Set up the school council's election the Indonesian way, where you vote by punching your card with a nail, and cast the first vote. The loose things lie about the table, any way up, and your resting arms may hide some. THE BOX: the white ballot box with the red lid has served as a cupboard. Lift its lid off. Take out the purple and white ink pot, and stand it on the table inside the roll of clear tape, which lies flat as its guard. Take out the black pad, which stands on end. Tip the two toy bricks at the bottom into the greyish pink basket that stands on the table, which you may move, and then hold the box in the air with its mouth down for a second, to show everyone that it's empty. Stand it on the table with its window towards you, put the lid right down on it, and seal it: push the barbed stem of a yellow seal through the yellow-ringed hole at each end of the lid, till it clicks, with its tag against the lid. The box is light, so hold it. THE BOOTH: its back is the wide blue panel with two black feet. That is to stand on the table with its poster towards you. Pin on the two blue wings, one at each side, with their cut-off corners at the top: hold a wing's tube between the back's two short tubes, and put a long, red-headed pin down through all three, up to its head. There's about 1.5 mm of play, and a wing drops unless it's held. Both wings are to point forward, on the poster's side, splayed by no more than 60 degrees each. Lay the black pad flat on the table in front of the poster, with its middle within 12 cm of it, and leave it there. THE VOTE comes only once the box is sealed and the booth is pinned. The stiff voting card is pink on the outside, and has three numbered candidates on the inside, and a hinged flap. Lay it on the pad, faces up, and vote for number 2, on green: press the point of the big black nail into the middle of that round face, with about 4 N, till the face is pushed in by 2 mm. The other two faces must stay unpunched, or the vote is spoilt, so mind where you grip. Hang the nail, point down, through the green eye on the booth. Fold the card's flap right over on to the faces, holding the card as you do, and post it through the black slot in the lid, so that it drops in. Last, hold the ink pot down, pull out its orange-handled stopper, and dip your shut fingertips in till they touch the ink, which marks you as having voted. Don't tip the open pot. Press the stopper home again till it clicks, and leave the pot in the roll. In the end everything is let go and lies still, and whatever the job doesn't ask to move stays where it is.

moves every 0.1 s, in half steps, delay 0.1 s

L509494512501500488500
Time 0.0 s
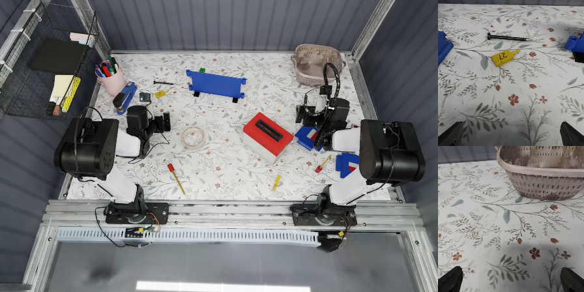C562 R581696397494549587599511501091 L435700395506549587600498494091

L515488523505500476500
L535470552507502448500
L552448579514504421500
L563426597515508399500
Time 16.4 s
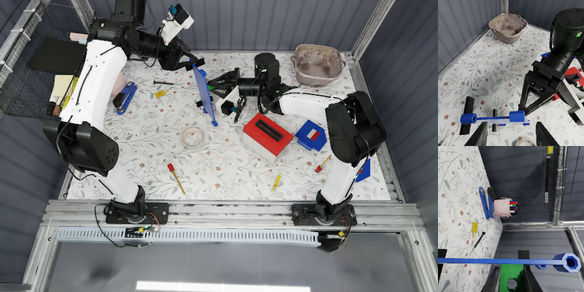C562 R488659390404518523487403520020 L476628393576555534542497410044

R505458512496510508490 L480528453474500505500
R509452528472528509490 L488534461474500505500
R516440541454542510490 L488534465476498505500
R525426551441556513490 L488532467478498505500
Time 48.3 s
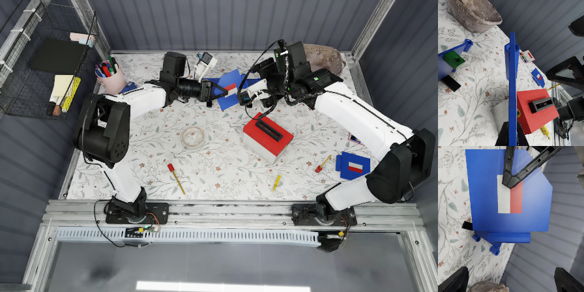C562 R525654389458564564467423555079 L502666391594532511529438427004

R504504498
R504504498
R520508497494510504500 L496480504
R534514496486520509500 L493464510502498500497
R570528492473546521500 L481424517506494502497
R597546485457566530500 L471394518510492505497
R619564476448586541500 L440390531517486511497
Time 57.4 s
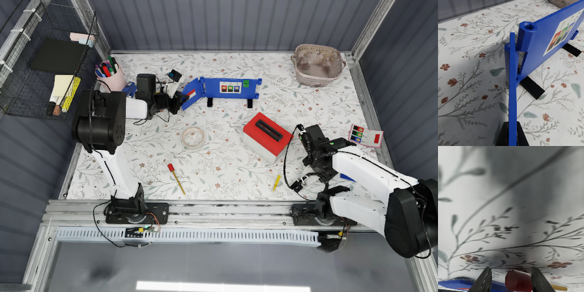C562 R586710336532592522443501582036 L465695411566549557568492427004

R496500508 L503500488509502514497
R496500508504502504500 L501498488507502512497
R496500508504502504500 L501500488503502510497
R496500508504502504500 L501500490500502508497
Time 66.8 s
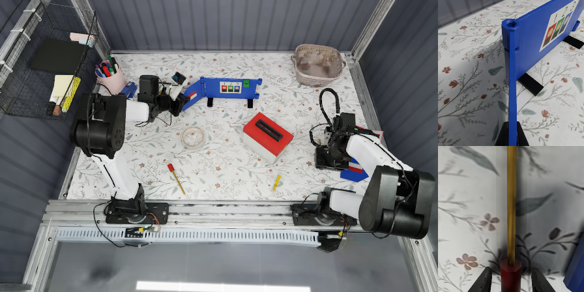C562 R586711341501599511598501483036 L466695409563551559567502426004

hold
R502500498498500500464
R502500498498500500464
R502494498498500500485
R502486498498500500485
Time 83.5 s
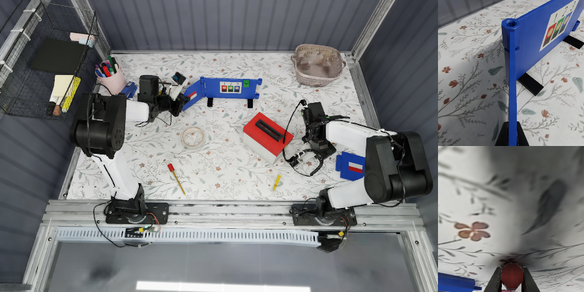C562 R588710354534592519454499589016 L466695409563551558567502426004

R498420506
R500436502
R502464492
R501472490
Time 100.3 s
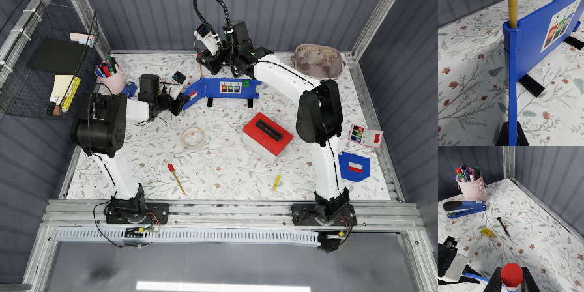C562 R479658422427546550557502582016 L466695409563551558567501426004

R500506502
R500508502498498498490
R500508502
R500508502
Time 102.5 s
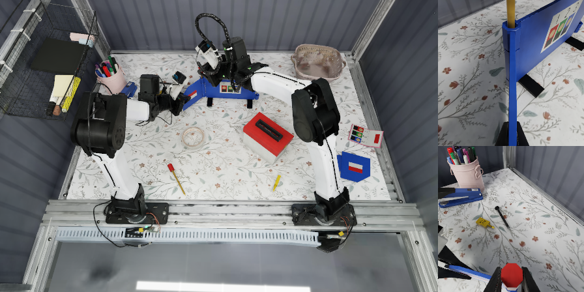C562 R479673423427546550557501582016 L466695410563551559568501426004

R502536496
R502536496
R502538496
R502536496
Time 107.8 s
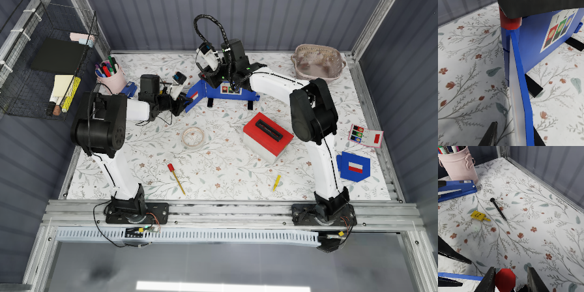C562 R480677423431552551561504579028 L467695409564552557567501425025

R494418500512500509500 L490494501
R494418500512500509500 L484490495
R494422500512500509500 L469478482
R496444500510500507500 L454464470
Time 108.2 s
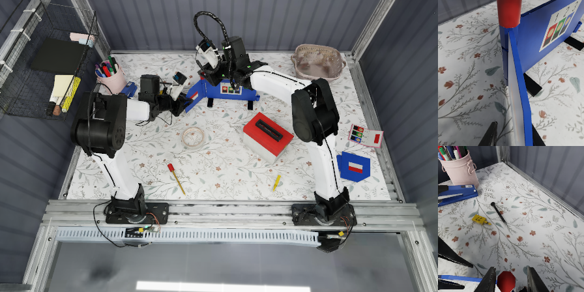C562 R480671423430549552561503579028 L467695408564552556566500425025

R498478498 L448456463
R498506500 L448458465
R498514500 L462476468
R498514500 L471490473
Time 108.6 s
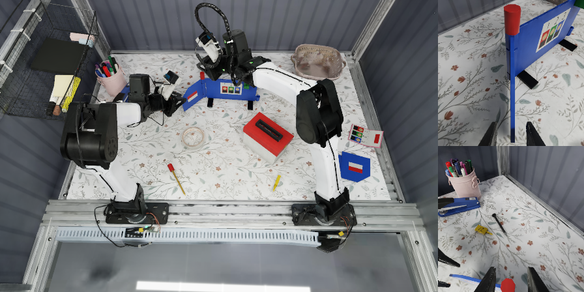C562 R480664423429545554561501579028 L461688404564550558567501426025

R498514500 L479498479
R498514500 L481500485
R514510495488508501500 L486496491
R530508490478516503500 L486496495
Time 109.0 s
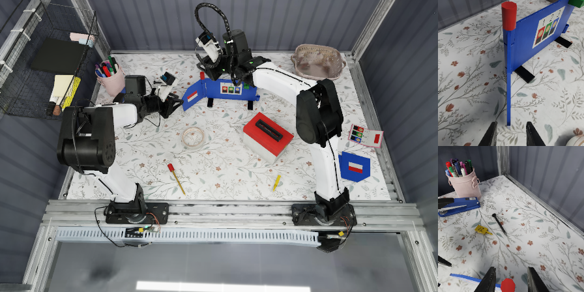C562 R480664423429545554561502579028 L459688401564551557566500425025

R569500472456538504500 L486496497
R606494455436556507500 L486494497
R639494435424574510500 L486494499
R658502424418586510500 L488494497
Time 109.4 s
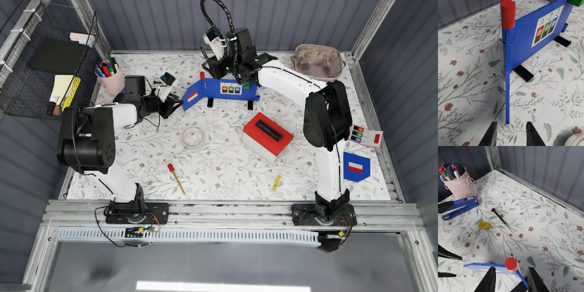C562 R487660418436552556572518567028 L459688401565552556566500425025

R670522415418592508540 L488494499
R671538407418594504540 L488494499
R669550395424594502533 L488494499
R666552387430594500512 L488494499
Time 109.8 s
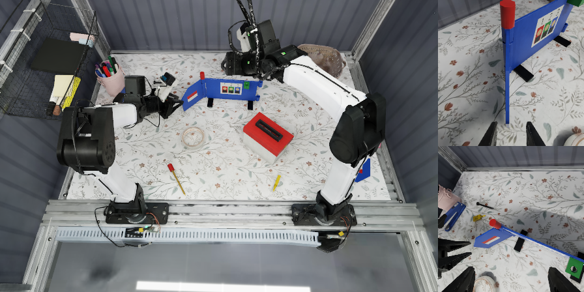C562 R509653407455567559589540523070 L459688401565552556566500425025

R667560389438594497506 L488494499
R667562395446594497500 L488494499
R668576409450592495500 L492498498
R666584419452590492500 L496500500
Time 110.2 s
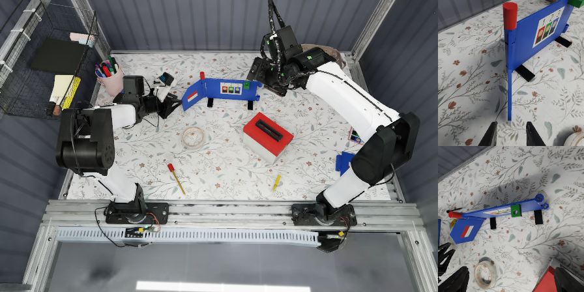C562 R532656392477580555586543473079 L458687401564551557566500425025

R667596431454588492500
R665604437458586492500
R661608430459586490500
R654604422462584492500
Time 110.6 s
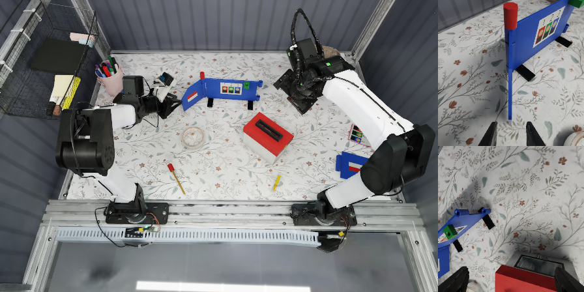C562 R556667384498590543564534431079 L458687401564551557566501425025

R645598408464584492500
R643592399466584492500
R630590383465586490500
R624586371465586488500
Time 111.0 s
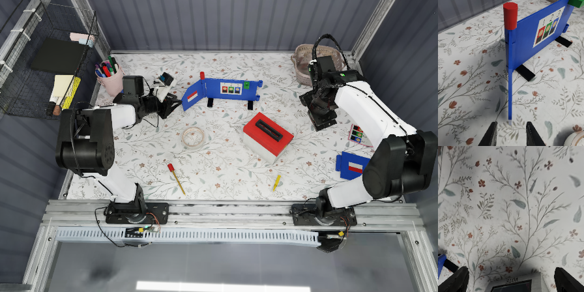C562 R579681374514595527528522407079 L458687401564551557566501425025

R607582362465584488500
R597574355465582488500
R572558374469566490500
R551544393472550491500
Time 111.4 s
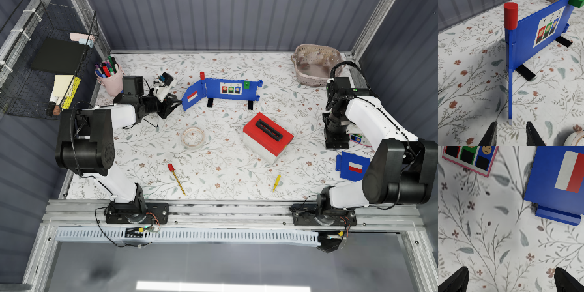C562 R596692357524597508486511402079 L457687401564551557567501425025

R528526426478530493500
R517518443480516495500
R512512453480508495500
R510512455480504495500
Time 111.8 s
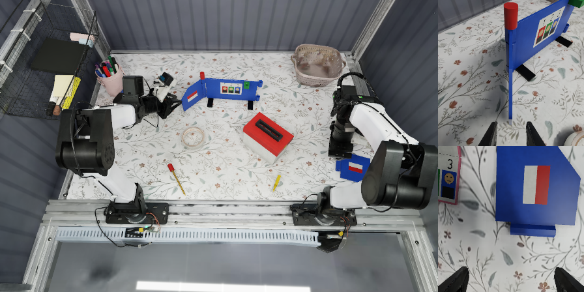C562 R600695351525597502471509405079 L457687401564551557567501425025

R510514455478504495500
R508514456478502497500
R508514456478502497500
R508514456478502497500
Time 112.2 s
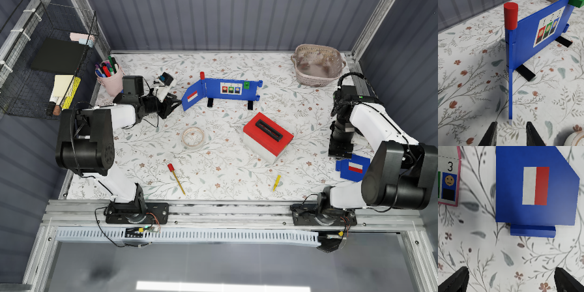C562 R600695351526597502470510405079 L457687401564551557567501425025

R508514456478502497500
R508514456478502497500
R508514456478502497500
R508514456478502497500
R506512460480502497500
R505510472484500499500
R501506482490500499500
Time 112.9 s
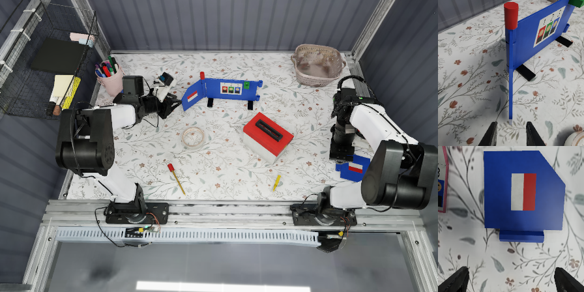C562 R601696347527596496469505405079 L457687401564551558567501425025

R501506490494500498500
R502504492
R500504492
R500504494
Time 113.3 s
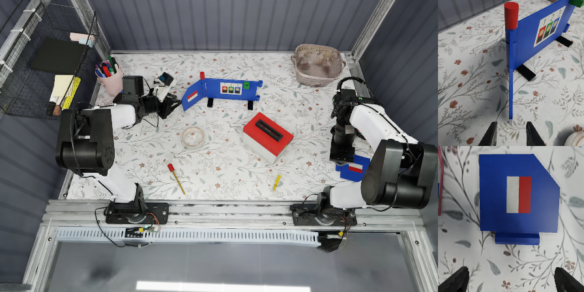C562 R601696346527596494469503405079 L457687401564551558567501425025

R500504494
R500504494
R500504494
R500504494
R500504494
R498504494
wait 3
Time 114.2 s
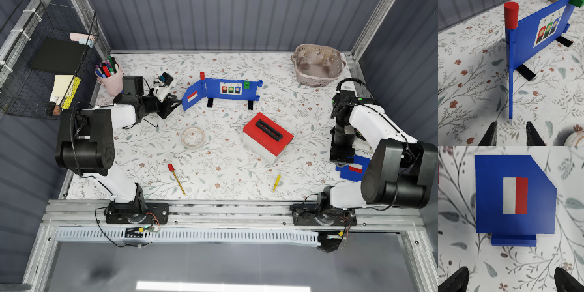C562 R601697346528596493469502405079 L457687401564551558567501425025

hold
R502504500
R502508500
R504516500
R506522504
R510528507
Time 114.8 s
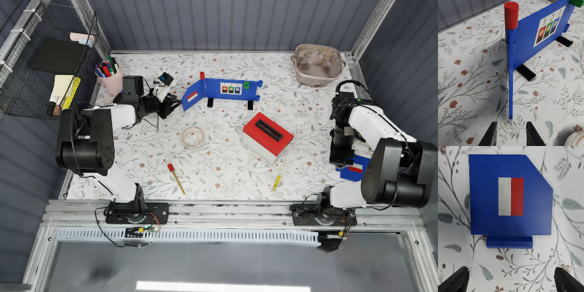C562 R601699344527596491469500405079 L457687401564551558567501425025

R512532509
R513532513506498500500
R513528515508498500500
R511522519508496500500
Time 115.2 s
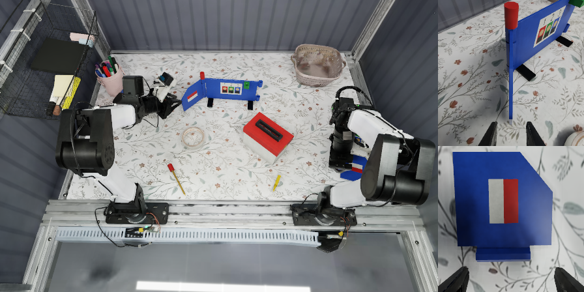C562 R602704342527596489467498406079 L457687401564551558567501425025

R509514518508496500500
R507512518506496500500
R507514516506496500500
R509516514506496500500
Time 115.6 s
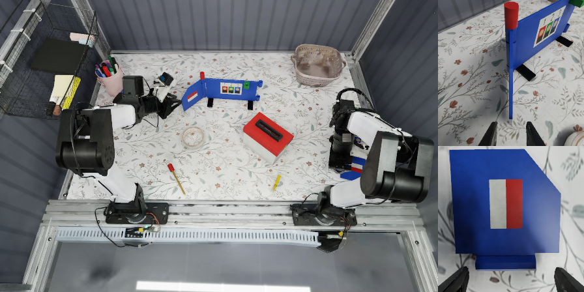C562 R603706343527596490467499406079 L457687401564551558567501425025

R507512512506496500500
R507510514506496500500
R507508516506496500500
R507508514
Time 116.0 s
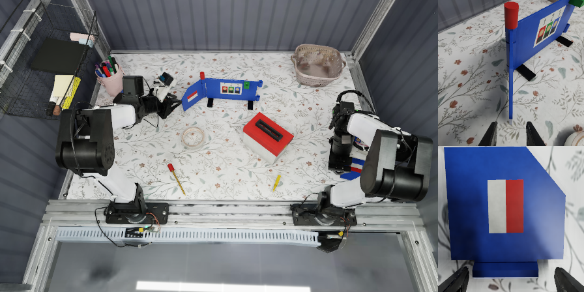C562 R604708343527596490467500406079 L457687401564551558567501425025

R505504512
R505502512
R503500512
R503500512
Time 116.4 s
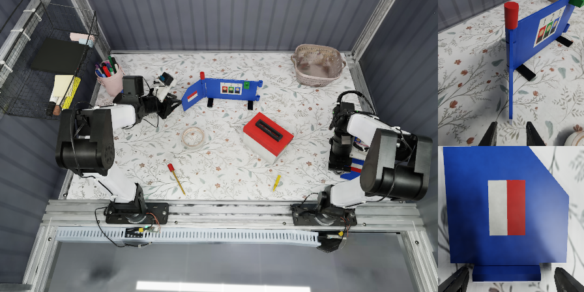C562 R604709343527596490467500406079 L457687401564551558567501425025

R503500512
R503500512
R503500512
R503500510
R502500508
R502500504
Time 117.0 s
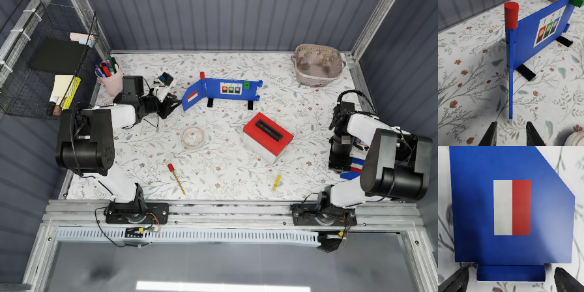C562 R604709344527596492468501405079 L457687401564551558567501425026

hold
hold
hold
hold
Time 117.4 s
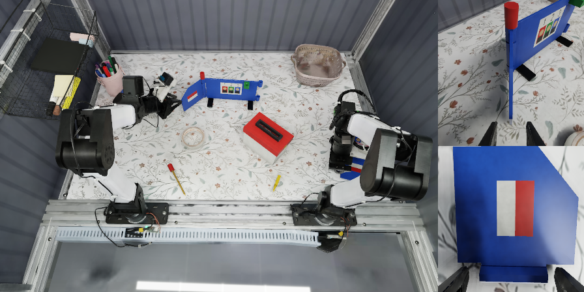C562 R604709344527596493469502405079 L457687401564551558567501425026

hold
R498502500
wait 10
R500500500498500500460 L502484504
R500500500498500500460 L504470508
R500488500500500500460 L509430512498498496500
R500478500500500500460 L515388517498498492500
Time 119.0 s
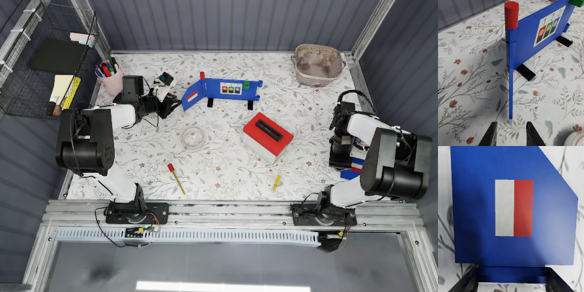C562 R604709344527596492469501405059 L457686401564552557567500426026

R500450500500500500460 L522356507495496488500
R500424500500500500460 L526350491491496486500
R500412506 L543374470479498479532
R500420502 L552394459471498473532
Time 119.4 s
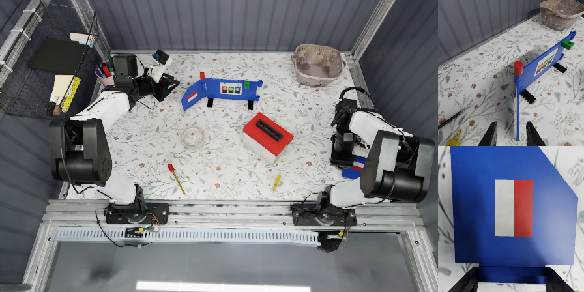C562 R605704345527596492469501405060 L459664405564546561568501427033

R498442492 L574422458460498462516
R497458488 L592436457453498450500
R470462546510460501490 L618456454445500437500
R443460605524420505490 L634464451438500427500
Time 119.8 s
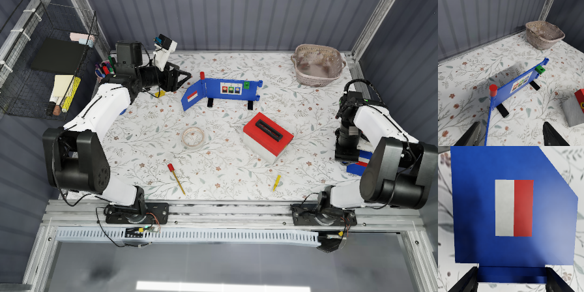C562 R604697345527596491470500405060 L470652400571543556568479429057

R419452642534392504490 L643466447434502419500
R410448657540386504490 L645472444428504418500
R400442649542386502490 L610470462442504433500
R389436644542384498490 L577470480457504450500
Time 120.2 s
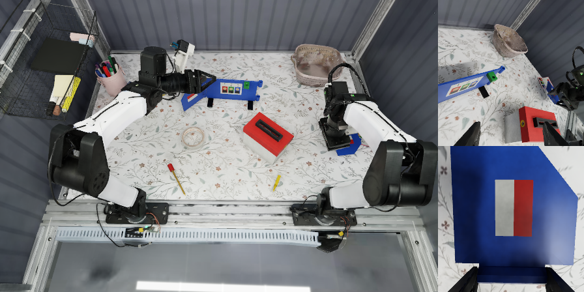C562 R592694361523596514518510402060 L491651392585532543553437443057

R377428634546386496490 L540476496474502469500
R368420629548386494490 L522484499485502481500
R360412617552388491490 L512492499491502490500
R353404608554390489490 L512500497494504494500
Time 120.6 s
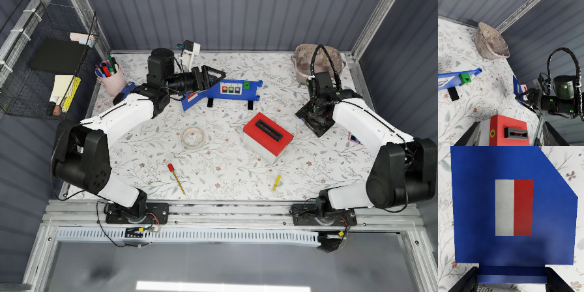C562 R573688375509592538567522430060 L497648391589523540542423452057

R347396594558394489490 L512504495496504496500
R342388584562396489490 L512504495496504496500
R339382570566400489490 L510506495496504498500
R337374558568402491490 L510506495496504498500
